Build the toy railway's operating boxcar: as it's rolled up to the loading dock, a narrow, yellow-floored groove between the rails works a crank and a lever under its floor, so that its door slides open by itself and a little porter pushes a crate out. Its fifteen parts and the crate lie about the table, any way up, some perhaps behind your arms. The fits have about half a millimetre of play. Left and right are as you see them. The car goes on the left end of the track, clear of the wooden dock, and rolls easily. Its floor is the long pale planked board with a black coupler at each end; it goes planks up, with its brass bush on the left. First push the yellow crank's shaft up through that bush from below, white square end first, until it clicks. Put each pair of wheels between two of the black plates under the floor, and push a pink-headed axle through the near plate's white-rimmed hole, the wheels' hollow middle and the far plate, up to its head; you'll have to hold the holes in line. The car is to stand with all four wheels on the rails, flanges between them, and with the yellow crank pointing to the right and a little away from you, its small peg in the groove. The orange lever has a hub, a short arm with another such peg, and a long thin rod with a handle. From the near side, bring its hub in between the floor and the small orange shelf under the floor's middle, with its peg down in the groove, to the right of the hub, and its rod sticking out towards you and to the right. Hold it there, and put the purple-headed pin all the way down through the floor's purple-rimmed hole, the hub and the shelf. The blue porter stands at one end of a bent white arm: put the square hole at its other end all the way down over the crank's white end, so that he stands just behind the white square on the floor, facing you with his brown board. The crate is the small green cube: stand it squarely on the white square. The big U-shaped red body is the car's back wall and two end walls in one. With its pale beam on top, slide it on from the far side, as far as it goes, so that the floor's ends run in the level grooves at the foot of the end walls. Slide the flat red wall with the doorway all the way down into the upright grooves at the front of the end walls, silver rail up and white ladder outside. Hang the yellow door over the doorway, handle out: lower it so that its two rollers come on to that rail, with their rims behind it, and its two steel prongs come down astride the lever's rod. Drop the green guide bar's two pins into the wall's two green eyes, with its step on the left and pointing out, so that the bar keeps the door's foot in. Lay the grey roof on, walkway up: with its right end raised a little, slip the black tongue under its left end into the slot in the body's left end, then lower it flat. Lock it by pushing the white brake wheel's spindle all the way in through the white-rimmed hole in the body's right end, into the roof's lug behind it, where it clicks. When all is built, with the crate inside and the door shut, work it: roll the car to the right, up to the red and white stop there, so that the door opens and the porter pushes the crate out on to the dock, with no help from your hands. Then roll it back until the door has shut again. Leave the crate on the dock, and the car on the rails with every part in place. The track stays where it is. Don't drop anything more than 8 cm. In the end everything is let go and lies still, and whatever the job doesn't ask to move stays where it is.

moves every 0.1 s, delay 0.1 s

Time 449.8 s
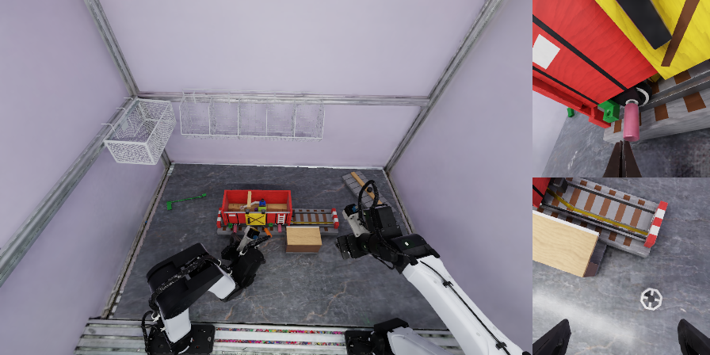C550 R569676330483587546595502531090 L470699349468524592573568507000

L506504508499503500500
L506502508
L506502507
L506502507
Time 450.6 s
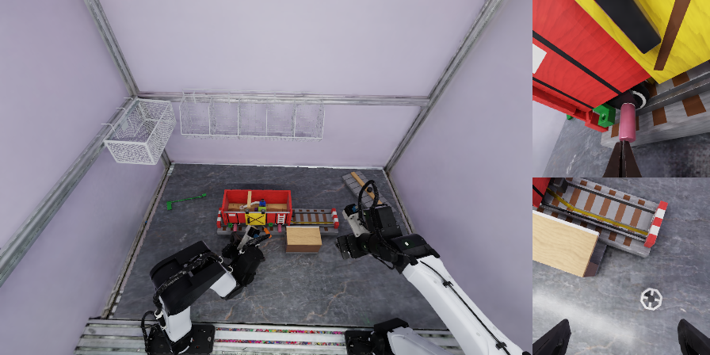C550 R569676330483587546595502531090 L470700350469524592572569506000

L504499503
L504500503
L502499503
L501499503
L498500503
L496500503
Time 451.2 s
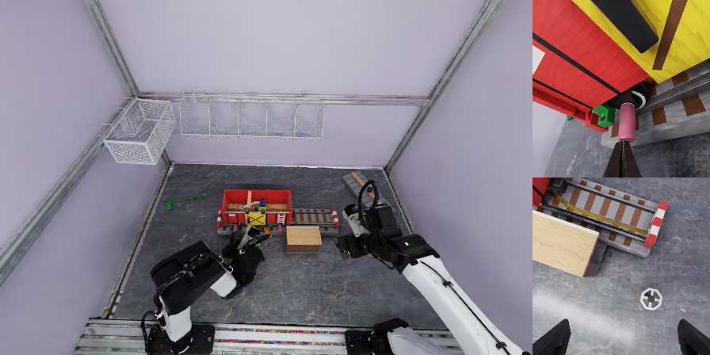C550 R569676330483587546595502531090 L470700350469524592571570506000

L493500502
L490500502
L488500502
L485499502
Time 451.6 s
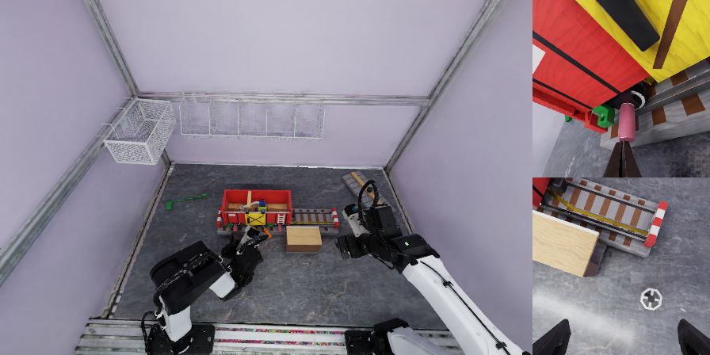C550 R569676330483587546595502531090 L470700350471525593572569504000

L485498502
L486497502
L494497499
L498499496
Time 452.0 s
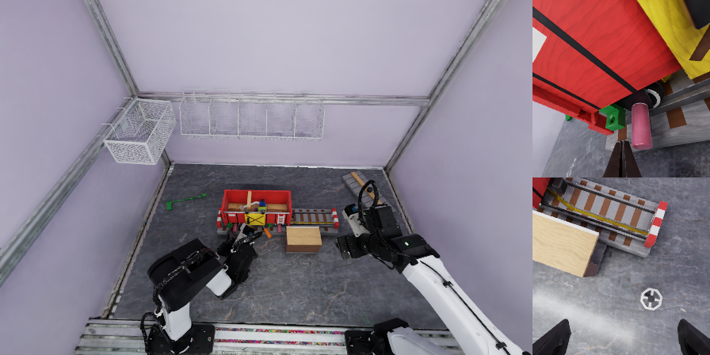C550 R569676330483587546595502531090 L466700352470525592573568505000

L497499495
L497500495
L496500495
L497499496
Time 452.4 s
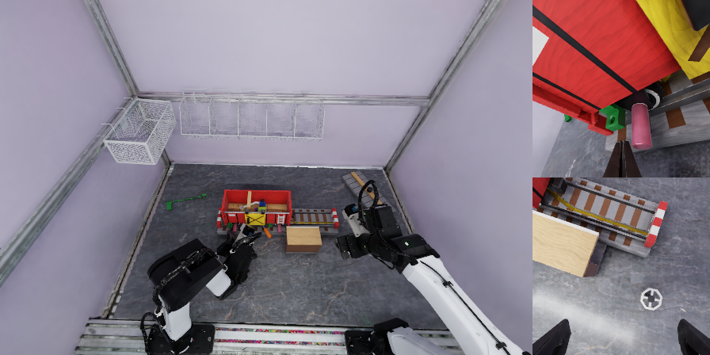C550 R569676330483587546595502531090 L466700352471525592573568504000

L499498498
L500497499
hold
hold
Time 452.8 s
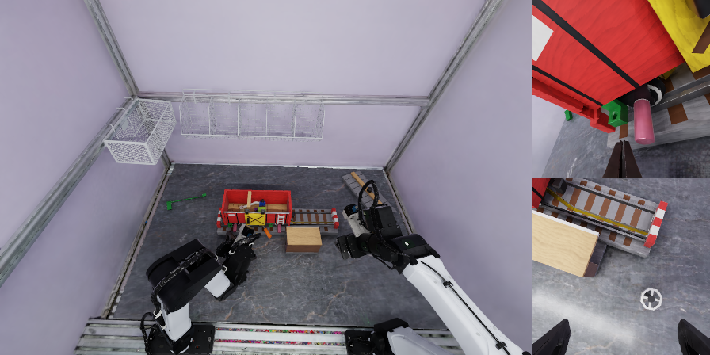C550 R569676330483587546595502531090 L466700352471525592573568504000

hold
hold
hold
hold
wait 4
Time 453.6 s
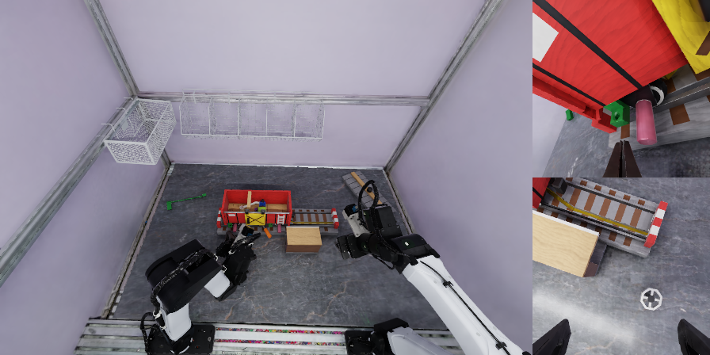C550 R569676330483587546595502531090 L465700351471525592573568505000

hold
L500501495
L500502490
L501502487500500501500
L502502486
L501502488499500501500
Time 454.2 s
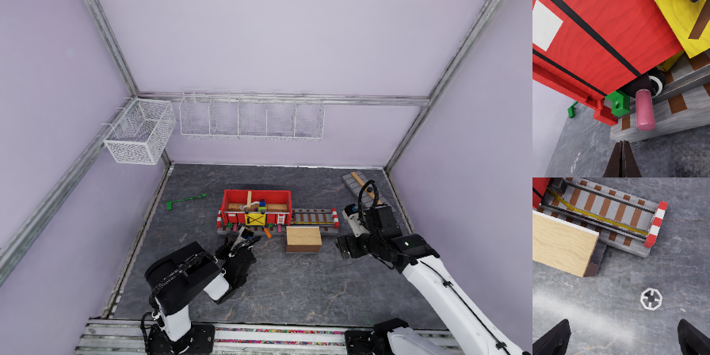C550 R569676330483587546595502531090 L465700348471525592572569504000

L500502488499499501500
L501500488
L503500487
L503498490500499499500
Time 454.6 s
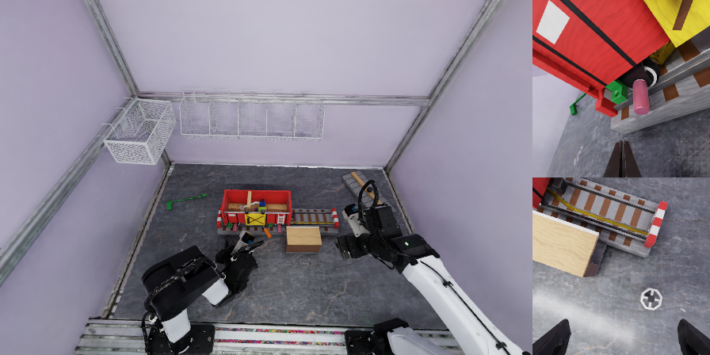C550 R569676330483587546595502531090 L466700345471524592571570504000

L502497493
L500500496
L499502497
L500502498497500502514
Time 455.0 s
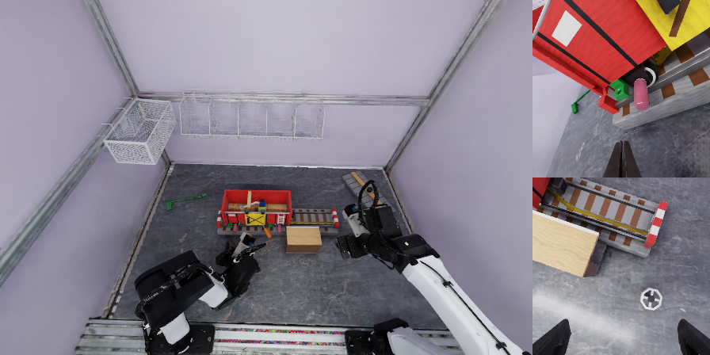C550 R569676330483587546595502531090 L467699343471524592572569505000

L501499498496500503506
L503492501495500504500
L506485505495500505500
L509476510494501505505
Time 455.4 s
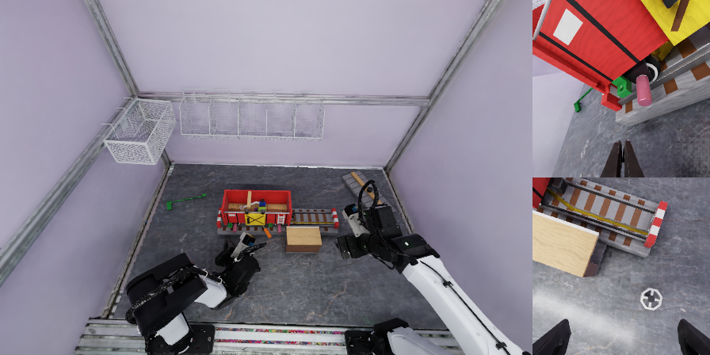C550 R569676330483587546595502531090 L466697343470526592570572503003

L508471512493501506505
L506468513491502507506
L504469514489502509505
L500471515485503511505
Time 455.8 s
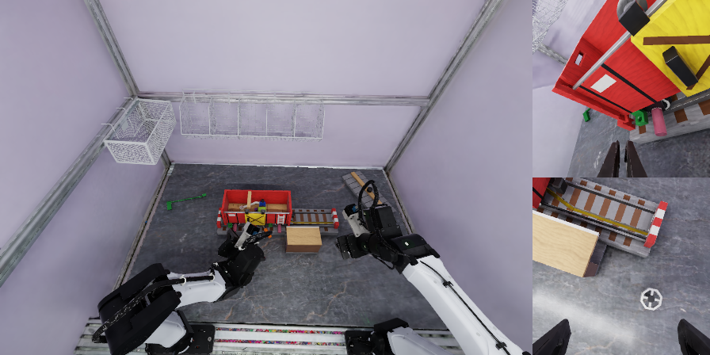C550 R569676330483587546595502531090 L470685347469526591569572502007

L499471515483504513500
L494470515481505513505
L492470514480505514500
L488471514477506514505
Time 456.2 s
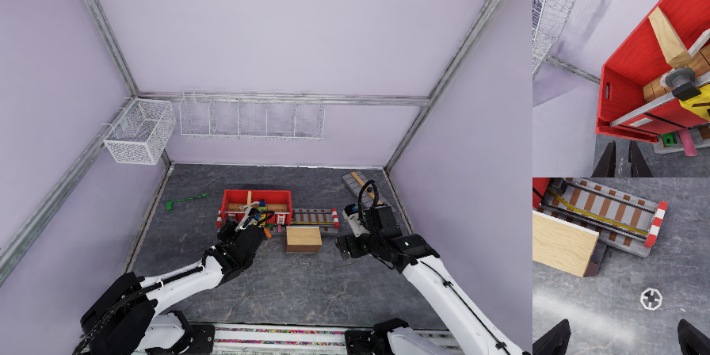C550 R569676330483587546595502531090 L469672352467533589562578495013

L486472515475507514500
L482475515473508514506
L480479515471509514500
L478487517468510513505
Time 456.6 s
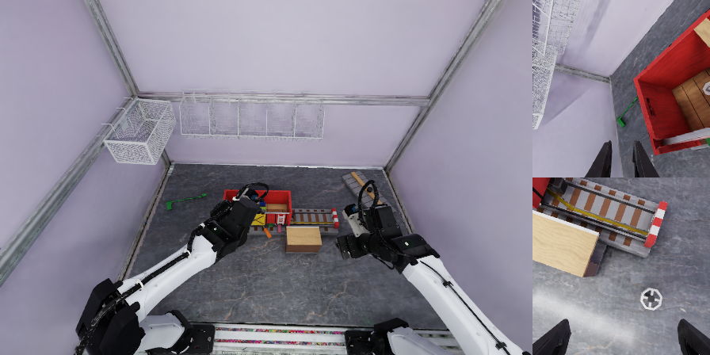C550 R569676330483587546595502531090 L463658359464543583553582481019

L477495518465511513500
L474503520464513510505
L472509521463514508500
L470519525464515504506
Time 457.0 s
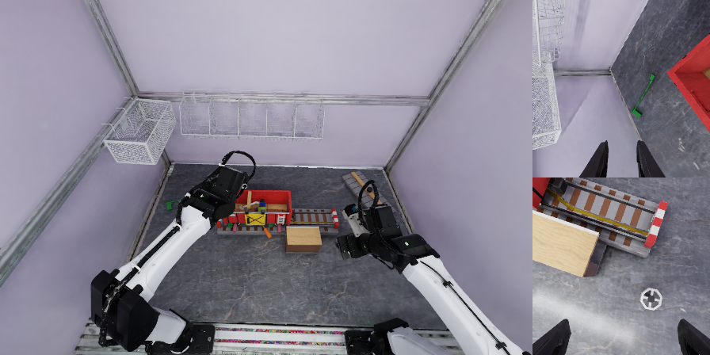C550 R569676330483587546595502531090 L453651368461558571542580457025

L470526529466516502500
L471536530470516499505
L473541529473516497500
L476545528477516495500
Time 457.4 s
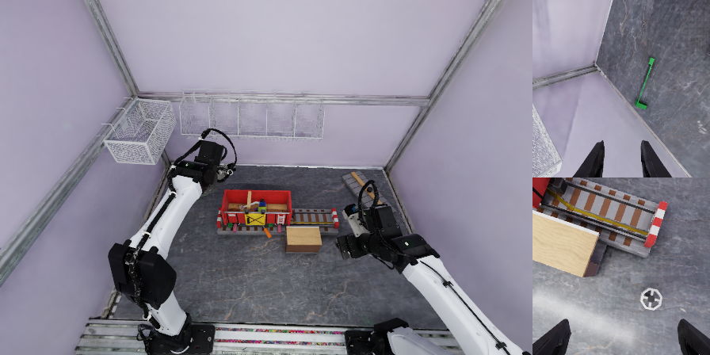C550 R569676330483587546595502531090 L440656379463575555535566433031

L477546529481514493500
L480550527485513493500
L482552527488512493500
L485555525491511493500
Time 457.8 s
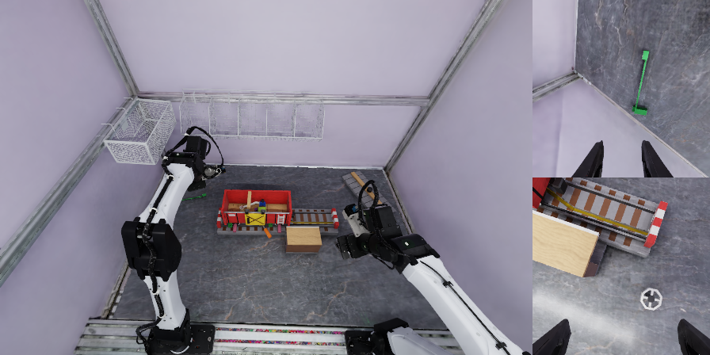C550 R569676330483587546595502531090 L430670388469585543530551420032

L487555528494509493500
L490553524496507493500
L493553520497506494500
L498547513498505494500
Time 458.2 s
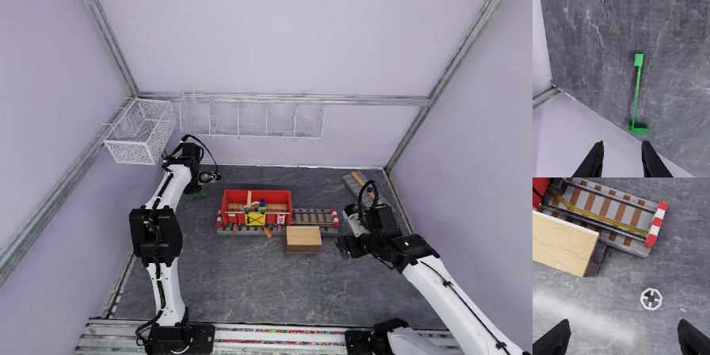C550 R569676330483587546595502531090 L424686393473589537527544414032

L501545507497505495500
L503539503497504495500
L504533501496503495500
L503525500497502496500
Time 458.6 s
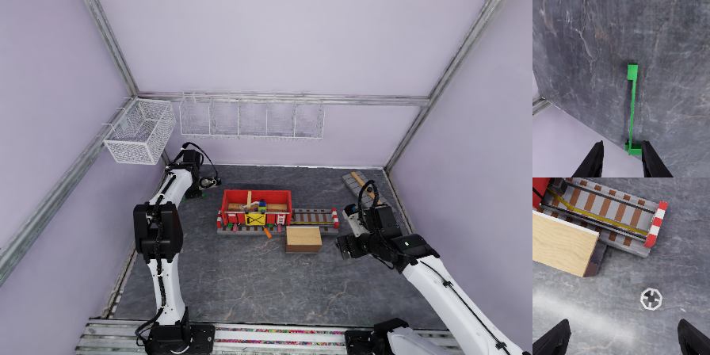C550 R569676330483587546595502531090 L423696395475590536525542412032

L503519500497501496500
L503517500497501496500
L503515499497501496500
L503515499497501496500
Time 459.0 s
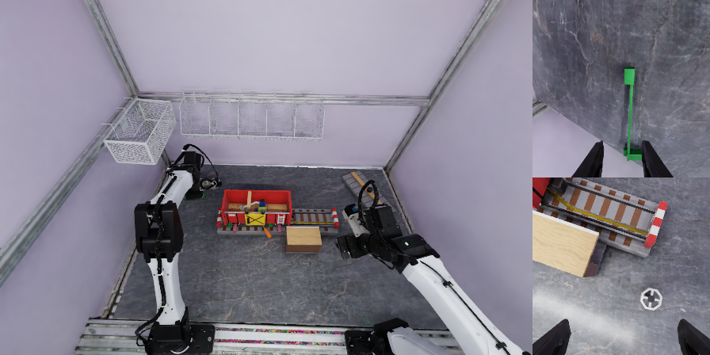C550 R569676330483587546595502531090 L423698395475590536524542412032

L503515499497501496500
L502514499497501496500
L501509499498501497500
L501503500
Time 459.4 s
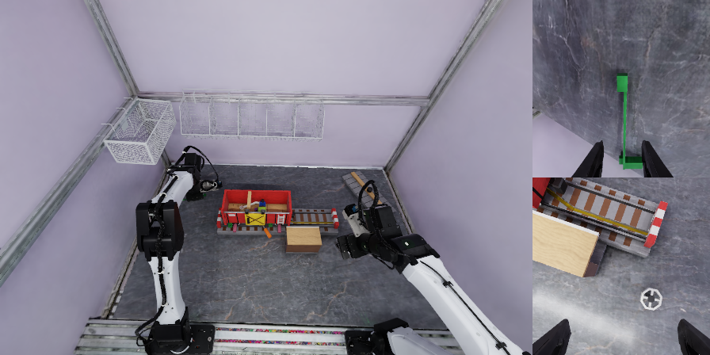C550 R569676330483587546595502531090 L424702395478592534525539411032

L501498501
L501497501
L501497500
L500497500
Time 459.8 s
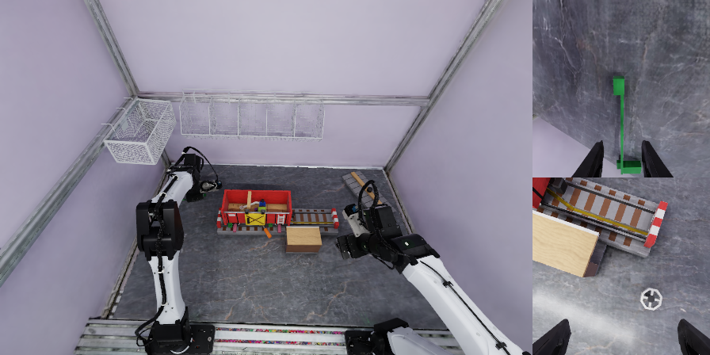C550 R569676330483587546595502531090 L424702395479592533525538411032

L500497500
L500498500
L500497500
L500498500
L500498500
L500497501
L500497501
L500498501
L500498501
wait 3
L497508507502501500489
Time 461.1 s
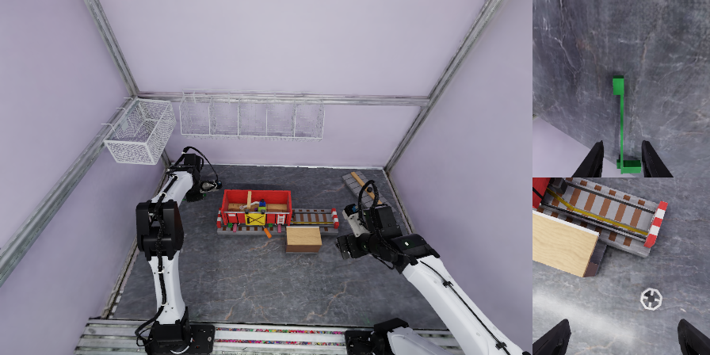C550 R569676330483587546595502531090 L424702394479592533525538411032

L494517512503502499489
L492526514503502499493
L491536512500501499500
L493536507
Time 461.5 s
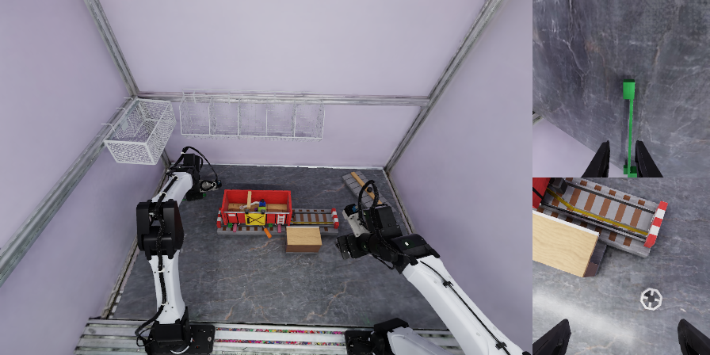C550 R569676330483587546595502531090 L423704398480591536524540412022

L496531503
L498518503
L498512502
L499512499
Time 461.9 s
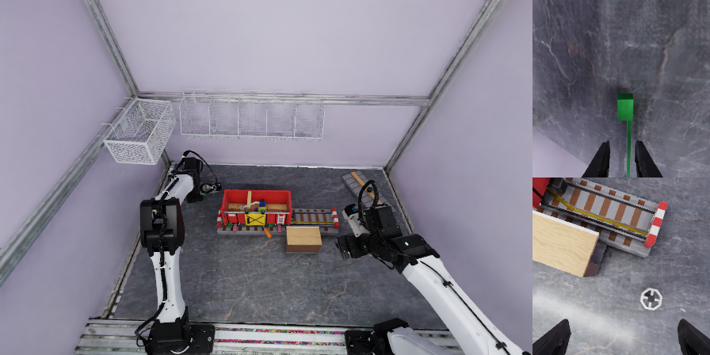C550 R569676330483587546595502531090 L422710399480591536523540411021

L499513498
L499513497497500498500
L499514497497500498500
L499513497
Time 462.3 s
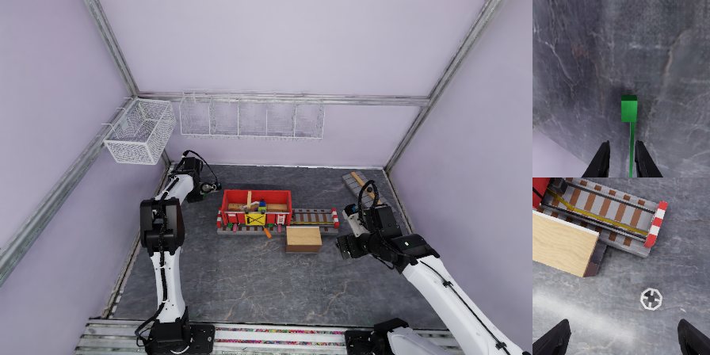C550 R569676330483587546595502531090 L422711399480591536523540411021

L499508498
L500502499
hold
hold
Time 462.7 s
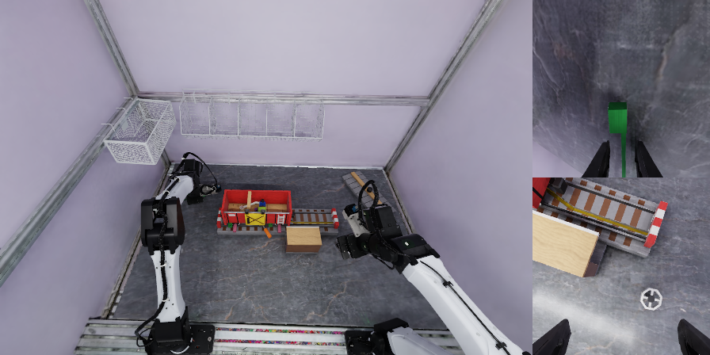C550 R569676330483587546595502531090 L421713399481592534524538411021

L500499500500500500479
L500499500500500501479
L500500499500500501493
hold
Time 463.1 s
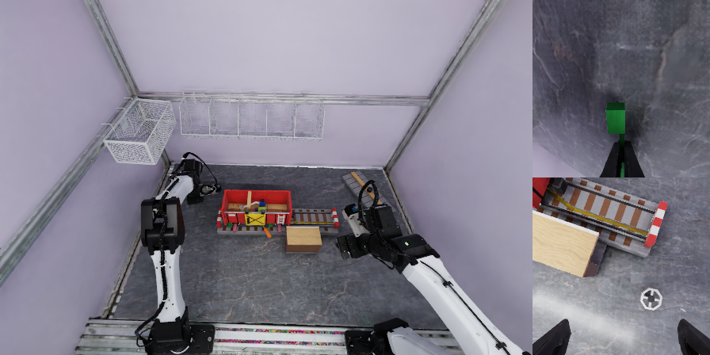C550 R569676330483587546595502531090 L421713399481592534524538411003

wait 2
L500488497499500500498
L500477494497500500498
L500472497499500500498
L499466503502500501498
L499472504503500501498
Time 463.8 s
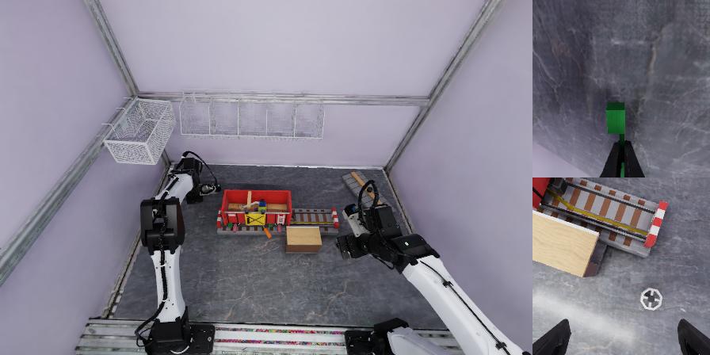C550 R569676330483587546595502531090 L421712397481593531524535409003

L499475504504500501498
L499477504504500501498
L499478504504500501498
L499478504504500501498
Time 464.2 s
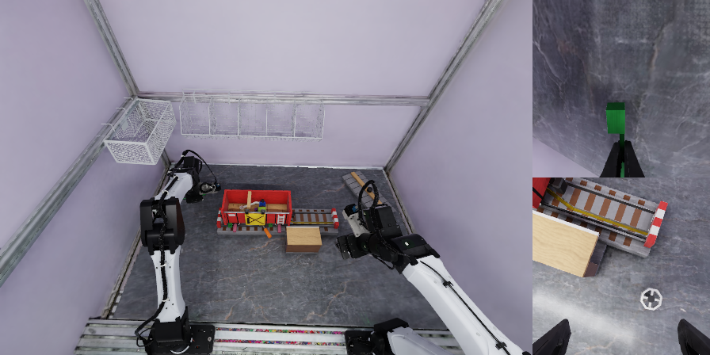C550 R569676330483587546595502531090 L421711397481593531524535409003

L499478504504500501498
L499478505504500501498
L499482505504500501498
L499490503
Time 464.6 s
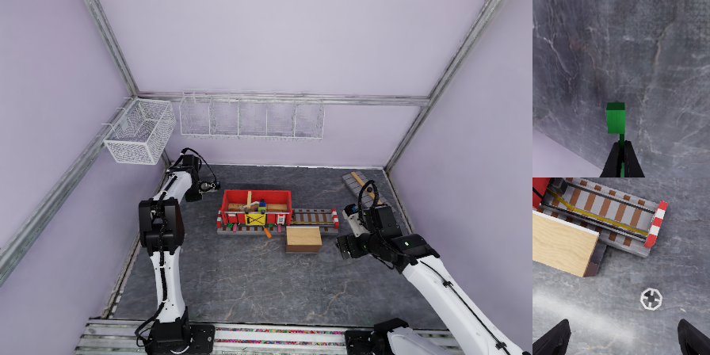C550 R569676330483587546595502531090 L421706398481593533524537410003

hold
L500504499
L500505499
L500505499
L500505499
L500505499
L500505499
L500505499
L500505499
L500505499
L500505499
L500505499
L500504499
L500504499
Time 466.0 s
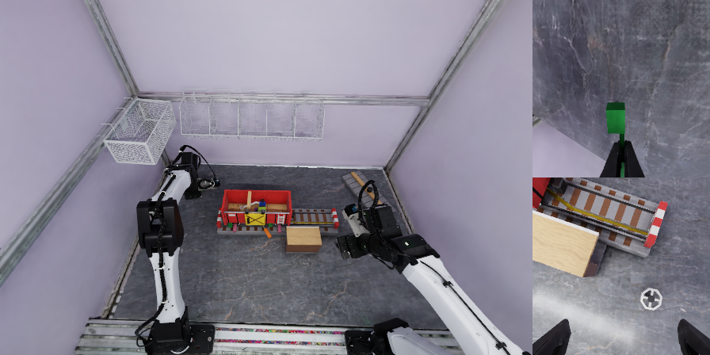C550 R569676330483587546595502531090 L421704399481592535523539411003

L500503500
L500503500
R497493498501500491493 L511493490497501496498
R494487495502499482493 L521483480495502493498
R469474504509496476484 L537462470495502489498
R452465516516496474487 L550440464498502484498
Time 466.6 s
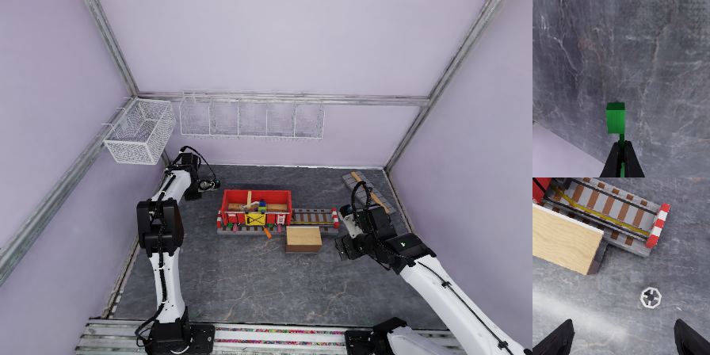C550 R566674329489588547593493535081 L422705396483594531524534409003

R436469520521497477485 L563422461501503480498
R432475520523500480491 L569417457502503477498
R431482515524502485489 L570427450499502475498
R427483513525502489493 L571438445496501473498
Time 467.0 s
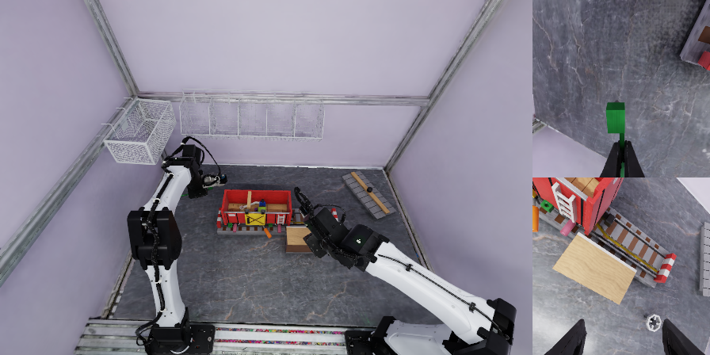C550 R541667333501581559582466546062 L438684386499594533525532409003

R426487505525501493490 L573446441493502471498
R424490500525500496493 L575449439492502470498
R424495491524500499494 L578451439491503467498
R424499485524499500500 L581453440490503465498
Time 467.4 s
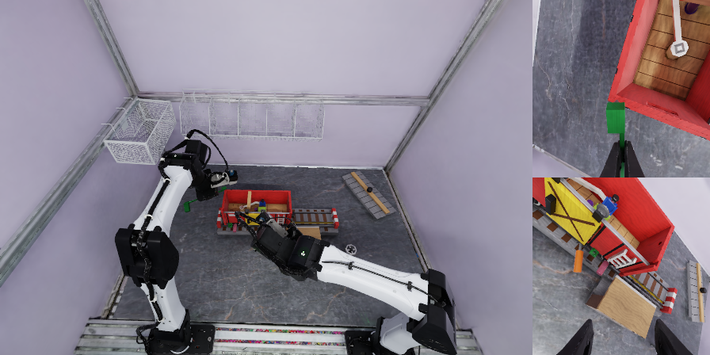C550 R514667333503567574573448544051 L458668371522593529529522407003

R428504479522499501500 L585460443488504463498
R431508475521499502500 L588466447486505461498
R444509477517499503500 L580482452483505464498
R456509479515500503500 L571492459482505468498
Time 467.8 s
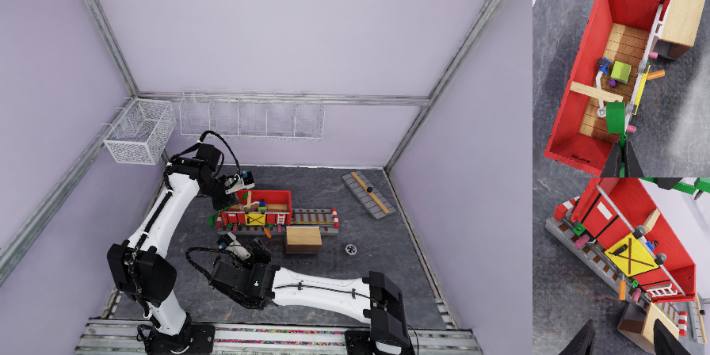C550 R489672325498553585568439540049 L482659354550585516527502404003

R474504487511501503500 L550497470484503476498
R483499494509502503500 L535496477487501482498
R492496500507503502500 L522490486493500487498
R496496503505504502500 L515488490496500491498
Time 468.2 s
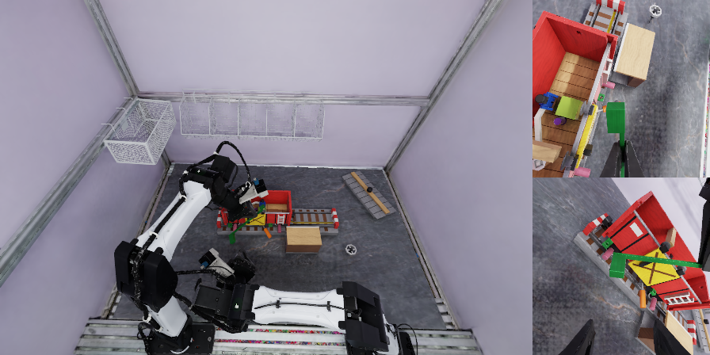C550 R479675319494546588567437538049 L495663345565576501524481405003

R498497504505504501500 L511485493498501493498
R500500504504503500500 L509485493499501493498
R501501503504503499500 L508485493500501494498
R501502503503503499500 L508486493500501494498
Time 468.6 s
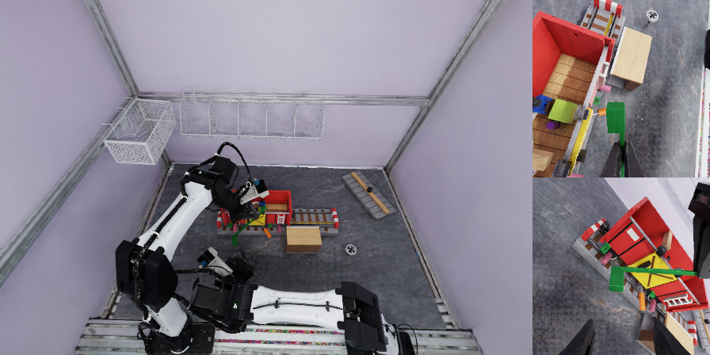C550 R478674319494544589569437536049 L497663345567574500524478406003

R500502502503502499500 L507487494500501495498
R501501502 L505489495501501496498
R501499501 L502493497
L501496499
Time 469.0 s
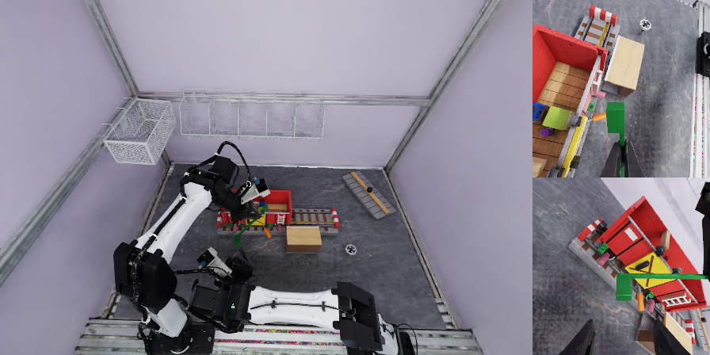C550 R478675320496542590569436533049 L499660343570572499523477405003

hold
hold
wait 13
R498502511499501502505
R495503521498502504505
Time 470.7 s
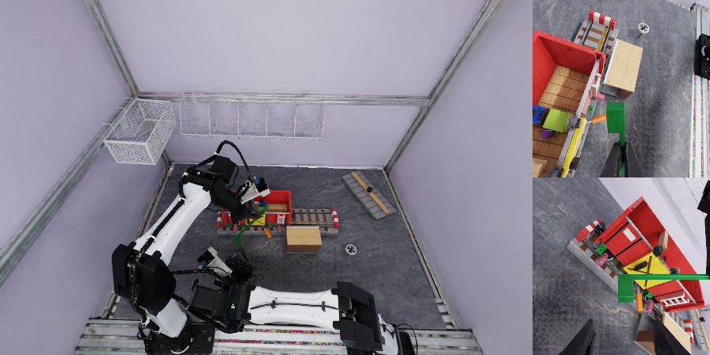C550 R478674320496542591570436532050 L499659343571571500522477405003

R495507528498501503500
R497512532
R498514525498500498500
R500518517498498495500
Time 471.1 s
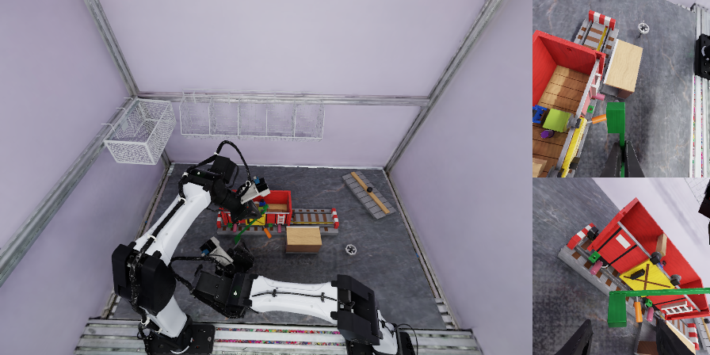C550 R479675329498542591573438530053 L499659343571571500522477405003

R499516507498498495500
R499513503498498496500
R499511502498499498500
R499509502
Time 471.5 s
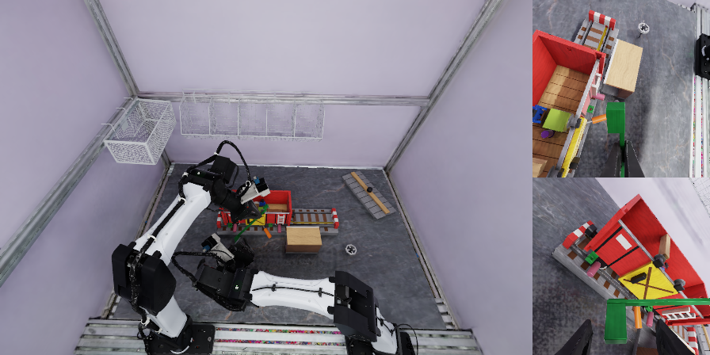C550 R479676331498542591570436531053 L499659343571571500522477405003

R499509502
R500509502
R500508502
R501505501
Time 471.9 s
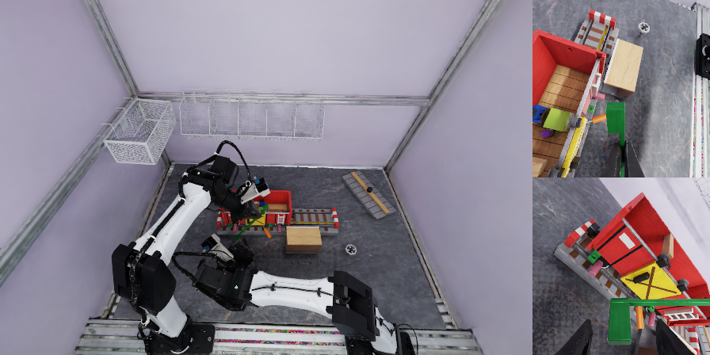C550 R479678331498543590570436532053 L499659343570571500523477405003

R501503500
R501503500
R501502500
R500501500
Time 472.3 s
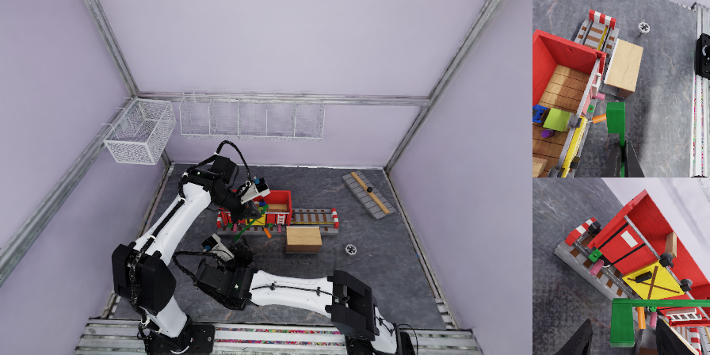C550 R479679331498544590570436533053 L499659343570571500523477405003

hold
hold
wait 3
R500499500500500500460
R500499500500500500460
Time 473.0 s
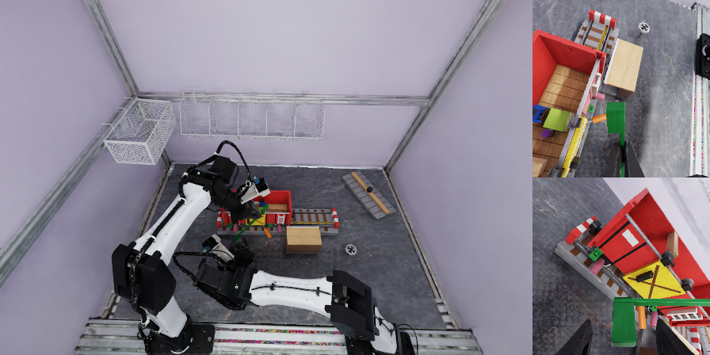C550 R479679331498544590569436533035 L499659343570571500523477405003

R500499500500500500466
R500499500500500500483
R500499500500500500483
R500499500500500500483
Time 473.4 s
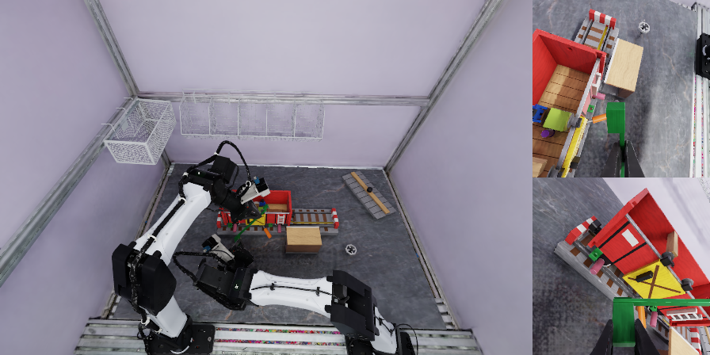C550 R479679331498544590569436533018 L499659343570571500523477405003

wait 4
L500500500499500500514
L500500500499500500512
L500500500500500500509
hold
L500498499
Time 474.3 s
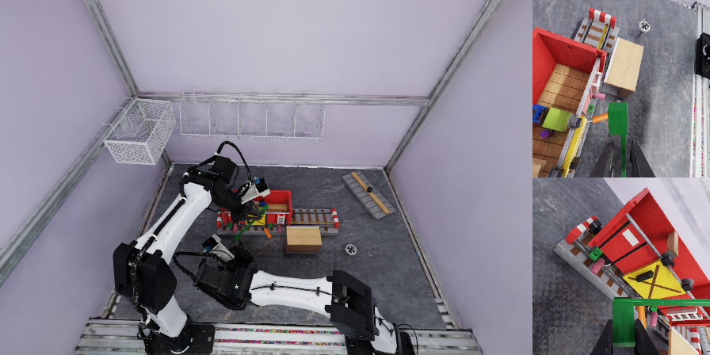C550 R479679331498544590569436533018 L499660343570571499523477405014

L500498499
L499498499
L500498499
L500498499
L500498499
L500498499
L500498499
L499498499
L500498499
L500498499
L500498499
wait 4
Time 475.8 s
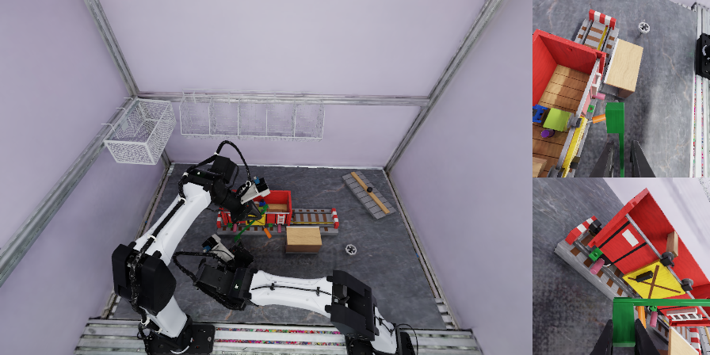C550 R479679331498544590569436533018 L499659343570571500523477405014

hold
L495498498498500501500
L491495495497500501500
L487491494496500501500
L486487495
R509491500501501504490 L481481496498500500500
